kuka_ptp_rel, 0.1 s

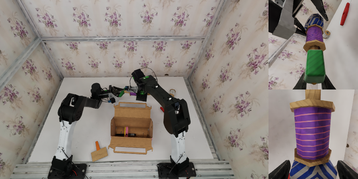R joints 26 115 103 -56 13 -56, 441 -126 155, 44 -5 -90, 88 -16 44, 82. L joints -16 137 78 60 65 67, 477 15 131, 18 -98 1, -36 -8 -93, 26. Camera -141 -57 885, 65 -1 -76, -1 -100 1

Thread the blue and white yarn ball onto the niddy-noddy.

R: PTP_REL {A1 0.17, A2 -0.32, A3 0.41, A4 -0.68, A5 0.06, A6 0.16}
R: GRIP(82.9)
L: GRIP(0.0)
